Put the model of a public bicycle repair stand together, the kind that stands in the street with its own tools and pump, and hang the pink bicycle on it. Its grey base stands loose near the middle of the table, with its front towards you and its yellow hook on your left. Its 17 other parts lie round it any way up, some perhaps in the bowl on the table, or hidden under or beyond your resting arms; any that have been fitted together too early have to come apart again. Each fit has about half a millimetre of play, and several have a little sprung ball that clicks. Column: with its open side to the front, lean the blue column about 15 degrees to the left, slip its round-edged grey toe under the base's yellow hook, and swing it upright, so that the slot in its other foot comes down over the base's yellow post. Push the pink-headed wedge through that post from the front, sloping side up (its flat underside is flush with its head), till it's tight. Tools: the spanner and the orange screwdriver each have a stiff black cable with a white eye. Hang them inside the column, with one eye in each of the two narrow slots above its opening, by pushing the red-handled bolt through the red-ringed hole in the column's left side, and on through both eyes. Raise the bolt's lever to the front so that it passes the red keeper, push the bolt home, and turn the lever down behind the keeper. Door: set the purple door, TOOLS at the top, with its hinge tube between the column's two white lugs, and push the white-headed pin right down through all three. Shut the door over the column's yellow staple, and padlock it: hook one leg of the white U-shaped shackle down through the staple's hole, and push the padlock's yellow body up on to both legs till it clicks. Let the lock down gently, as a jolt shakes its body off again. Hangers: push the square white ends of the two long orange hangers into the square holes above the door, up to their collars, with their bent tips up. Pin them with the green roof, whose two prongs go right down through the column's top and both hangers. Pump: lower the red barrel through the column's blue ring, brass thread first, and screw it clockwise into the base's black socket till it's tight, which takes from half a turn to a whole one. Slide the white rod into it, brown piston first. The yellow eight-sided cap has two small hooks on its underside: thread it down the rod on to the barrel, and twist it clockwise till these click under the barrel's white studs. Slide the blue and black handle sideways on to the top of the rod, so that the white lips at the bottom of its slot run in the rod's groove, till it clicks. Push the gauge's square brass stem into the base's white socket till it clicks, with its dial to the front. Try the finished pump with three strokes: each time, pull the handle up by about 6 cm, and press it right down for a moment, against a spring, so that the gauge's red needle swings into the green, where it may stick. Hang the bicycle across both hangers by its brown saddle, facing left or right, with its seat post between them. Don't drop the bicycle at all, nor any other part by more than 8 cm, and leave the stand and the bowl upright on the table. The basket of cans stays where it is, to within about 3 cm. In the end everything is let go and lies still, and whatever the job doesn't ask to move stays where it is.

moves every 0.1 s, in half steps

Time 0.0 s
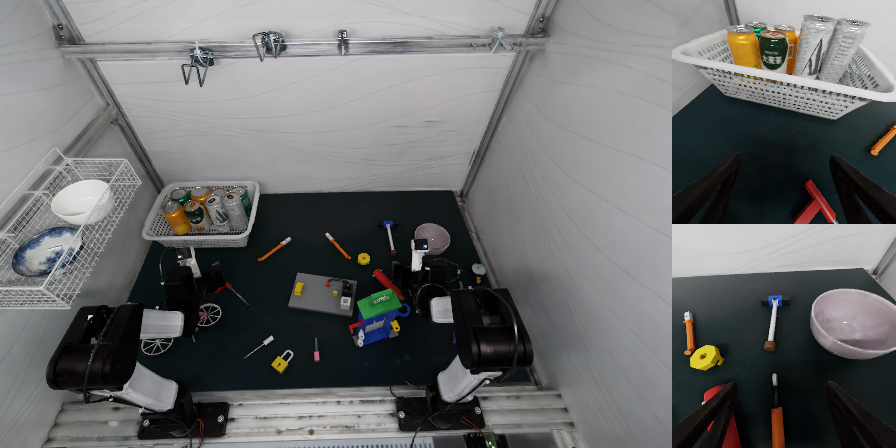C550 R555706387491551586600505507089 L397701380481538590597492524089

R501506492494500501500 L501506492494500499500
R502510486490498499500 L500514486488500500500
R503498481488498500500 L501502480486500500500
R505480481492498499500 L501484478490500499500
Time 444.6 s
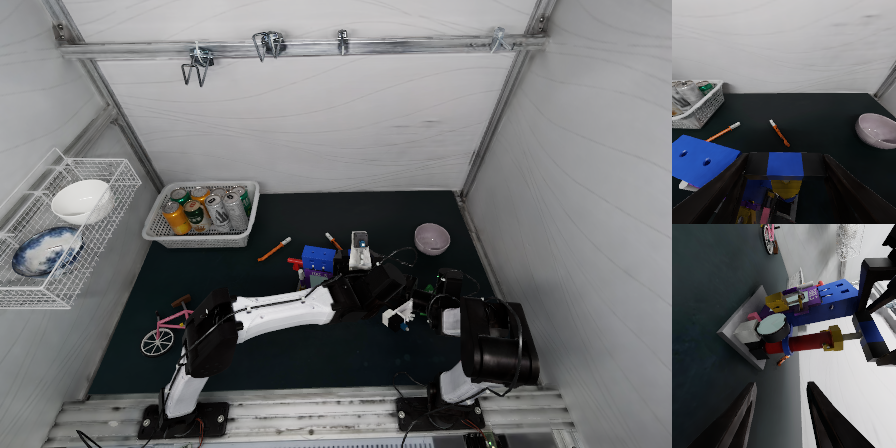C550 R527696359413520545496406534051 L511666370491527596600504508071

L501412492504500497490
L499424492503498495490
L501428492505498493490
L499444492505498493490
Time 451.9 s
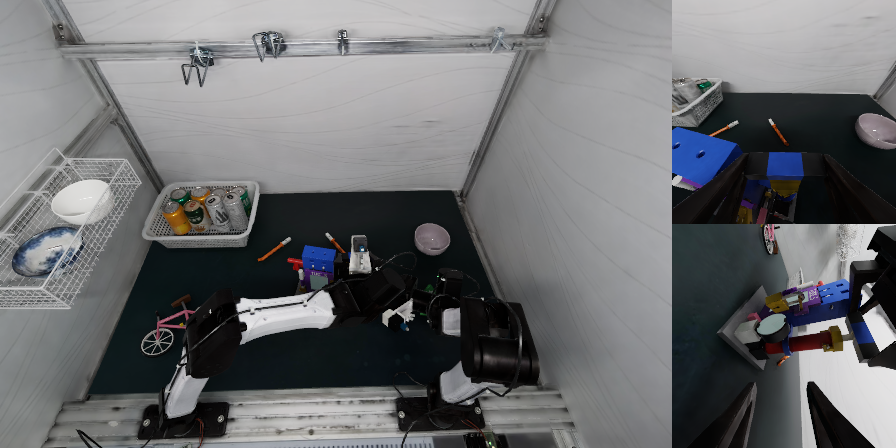C550 R527696359413520545496406534051 L511670369491525597600502508071

L498562502488504514490
L498574500486506516490
L498584498483506521490
L498580498484506518490
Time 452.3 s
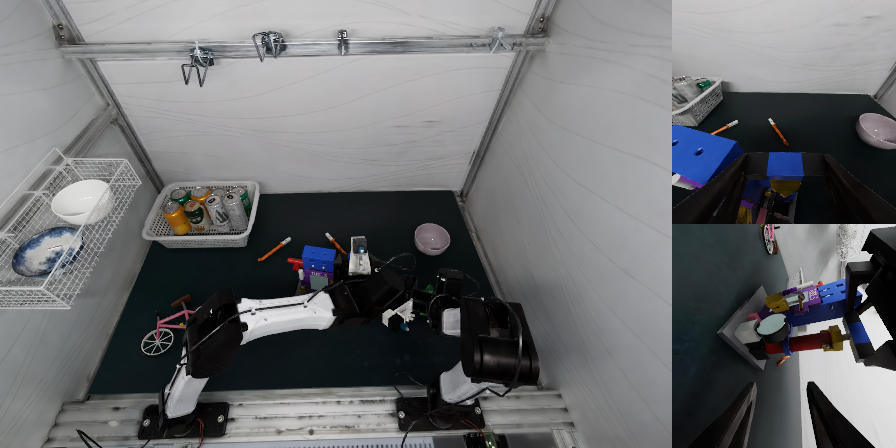C550 R527696359413520545496406534051 L511671369491524597600502509071

L498578498483506521490
L498578498483506521490
L498578498483506521490
L498578498483506521490
L498578498483506521490
L498578500483506521490
L498578498483506521490
L498578498483506521490
L498578498483506521490
L496562501488504518490
L494548503492500513490
L494528501494500513490
L494510497496500513490
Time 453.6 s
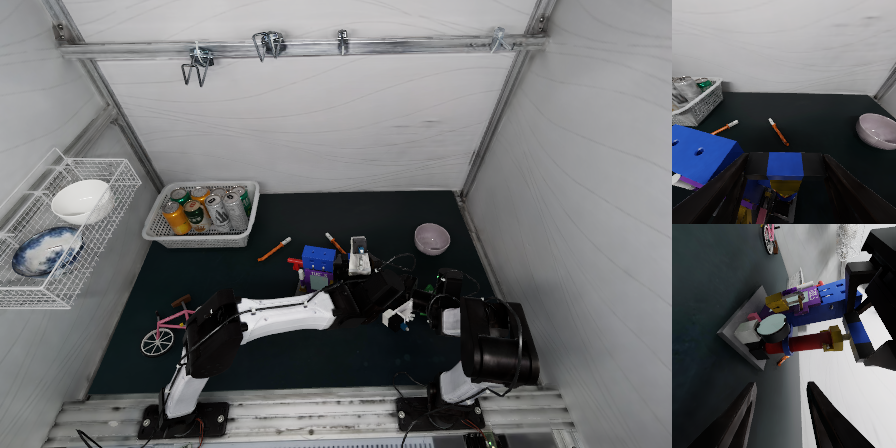C550 R527696359413520545496406534051 L511671369491524597600502509071

L494482497496500513490
L494456497495500511490
L496428499499500506490
L498410500500500500490
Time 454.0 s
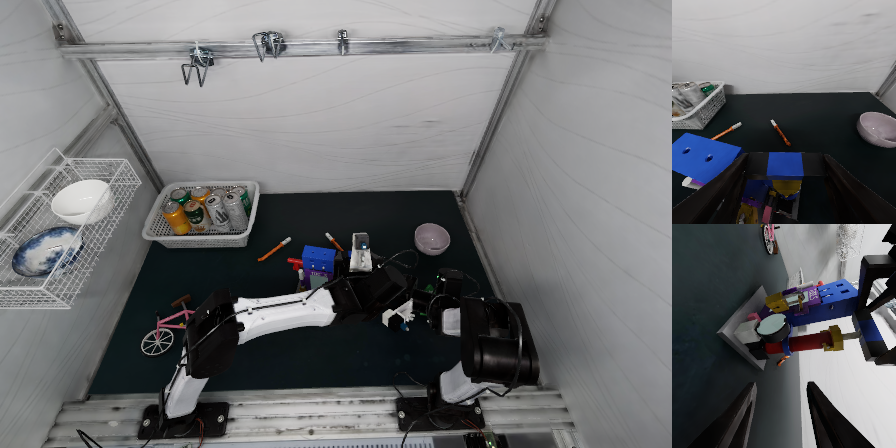C550 R527696359413520545496406534051 L511667369491526596599506508071

L500406502505498493490
L501408504507498489490
L498436500505498491490
L496452501505498491490
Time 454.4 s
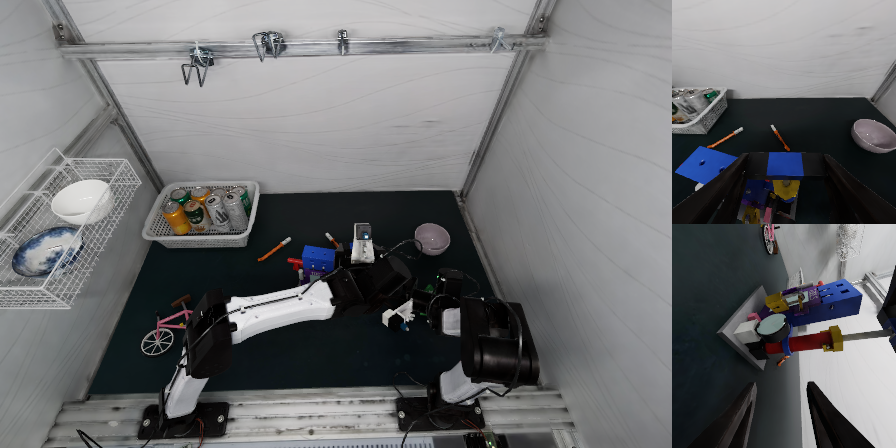C550 R527696359413520545496406534051 L512660369491526596600505508071

L498456502507498489490
L500456502508498487490
L503464504508498485490
L507470505509498481490
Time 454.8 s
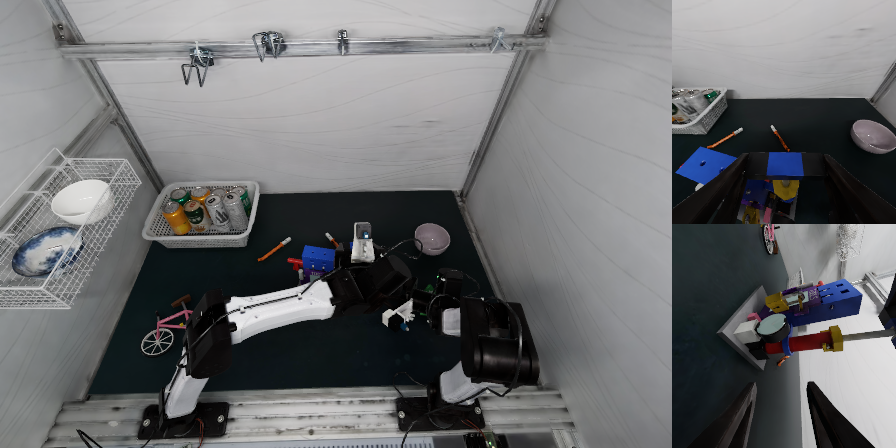C550 R527696359413520545496406534051 L512659369491526596600505508071

L505496505510498483490
L505520503508498483490
L504546501505500489490
L504554499501502494490
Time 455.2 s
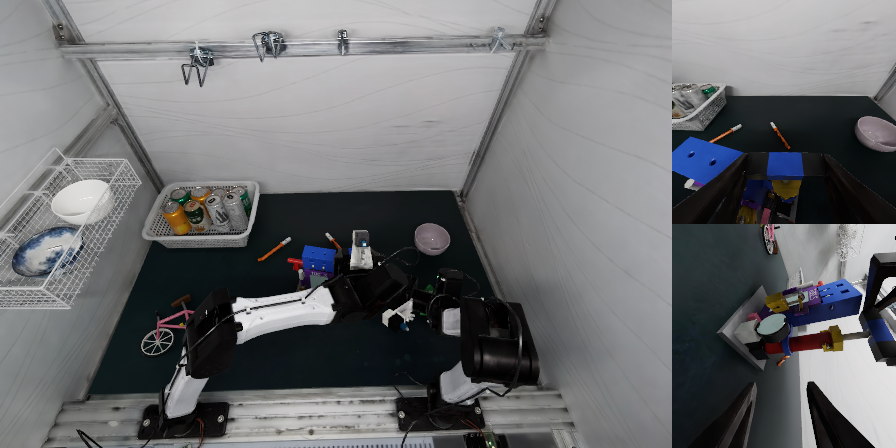C550 R527696359413520545496406534051 L511667369490525596600504509071

L506542499501502494490
L506536501499502496490
L506544499495504505490
L503564495488506514490
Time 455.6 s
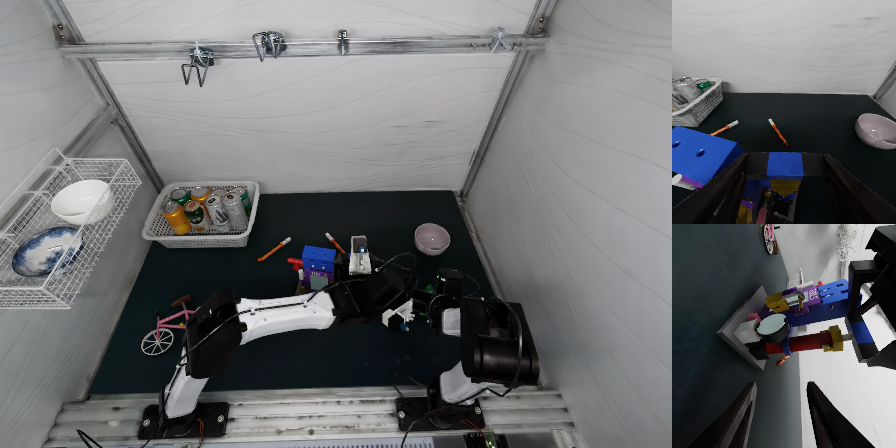C550 R527696359413520545496406534051 L511671369491524597600502509071

L503574495486508518490
L503584495483508521490
L503580495484508518490
L501578496485508520490
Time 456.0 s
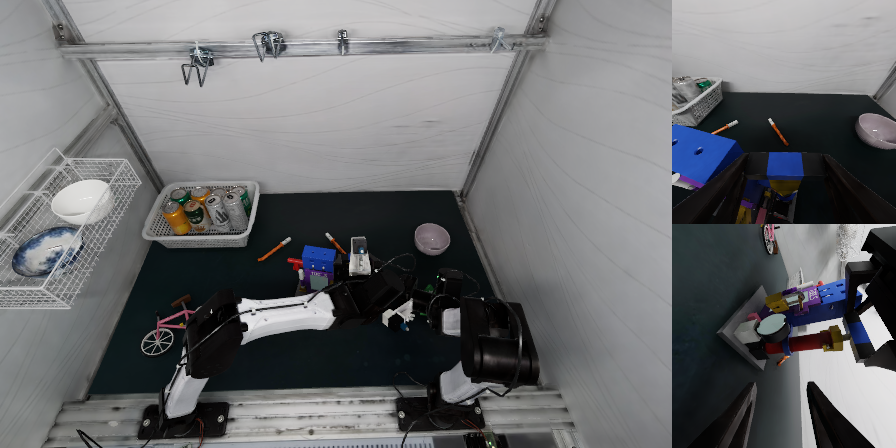C550 R527696359413520545496406534051 L511671369491524597600501509071

L501578494485508520490
L501576494483508523490
L501578494483508523490
L501576494483508523490
L501576494483508523490
L501578494483508523490
L501578494483508523490
L501578494483508523490
L500568498485506520490
L496558501486504518490
L496544503490502514490
L497528505493500511490
L497514506495500507490
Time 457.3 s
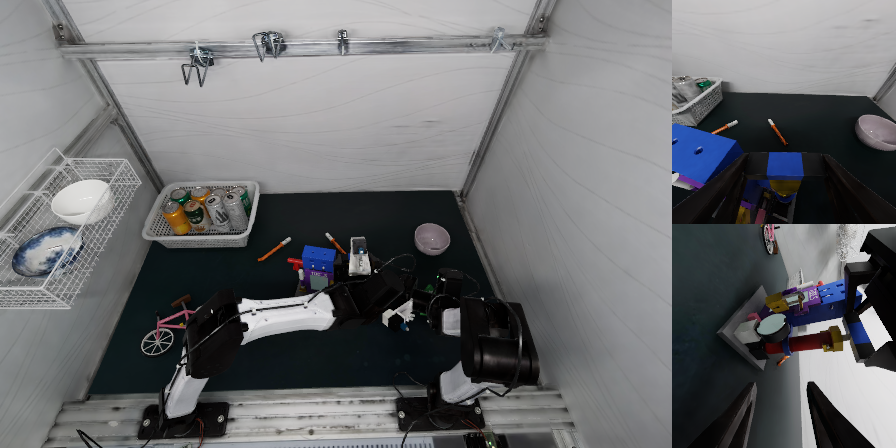C550 R527696359413520545496406534051 L511671369491523597600501509071

L499500506497500505490
L499496506498500502490
L499492506
L497496506
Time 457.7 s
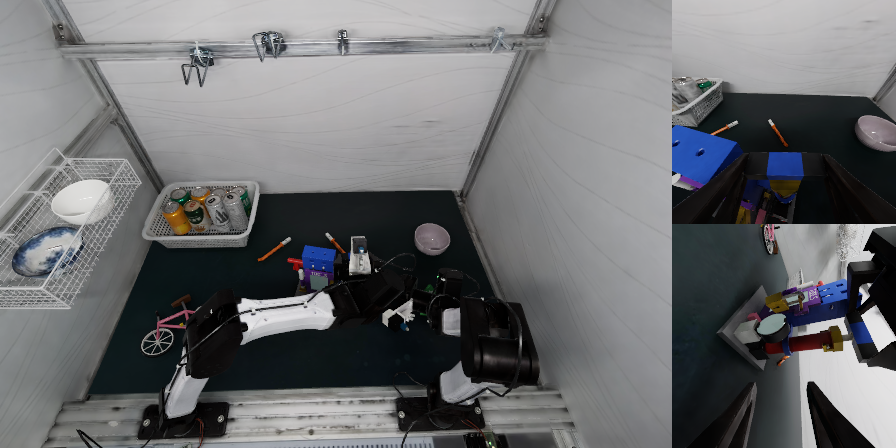C550 R527696359413520545496406534051 L511671369491523597600501509071

L497496506
L497498506
L499498506
L499498506
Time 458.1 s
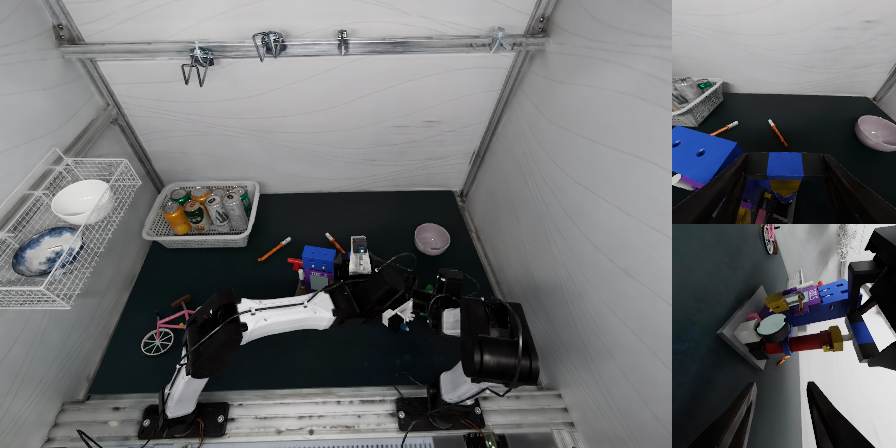C550 R527696359413520545496406534051 L511670369491523597600501509071

L501498504
hold
hold
L501502504
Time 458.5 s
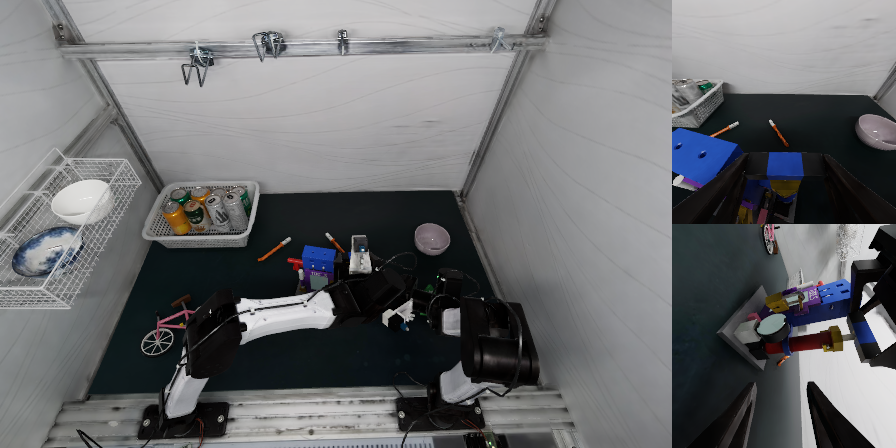C550 R527696359413520545496406534051 L511670369491524597600502509071

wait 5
L499498504
L499494506
L499494506
L499494504
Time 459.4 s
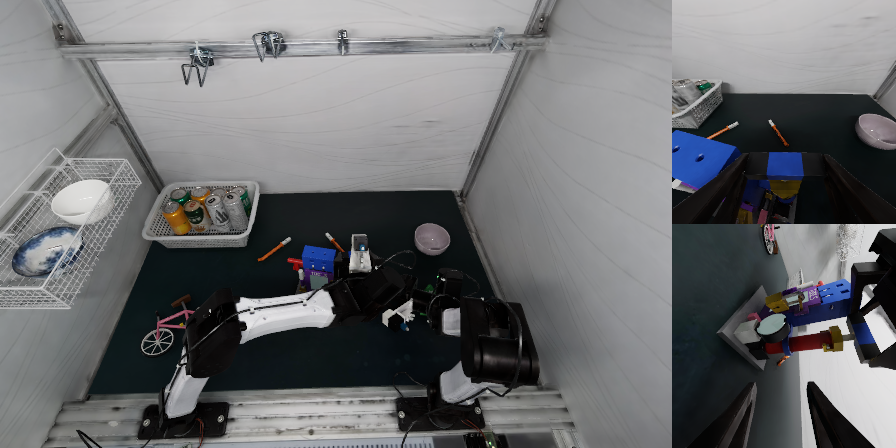C550 R527696359413520545496406534051 L511670370491525597600503508071

L498494502502498498514
L498494502502498498509
L498494502502498498505
L500492500
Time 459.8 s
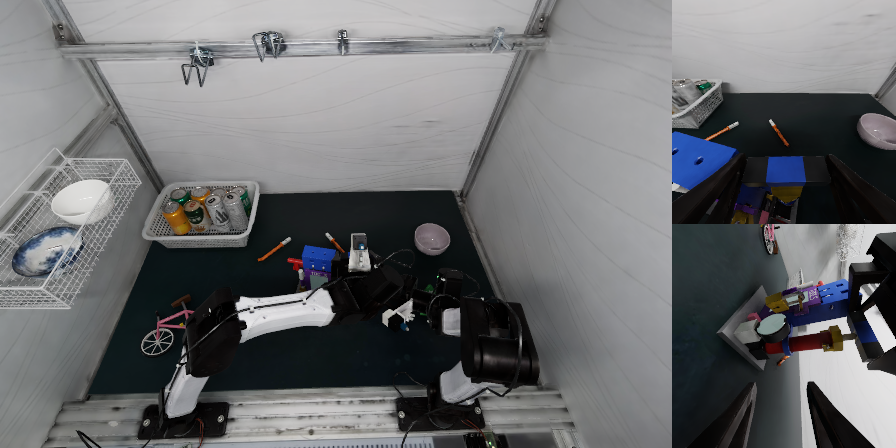C550 R527696359413520545496406534051 L511670370491525596600503508080

L502492498
L502494498
L502496498
L499498490
L495500480502496500500
L496500468500496502500
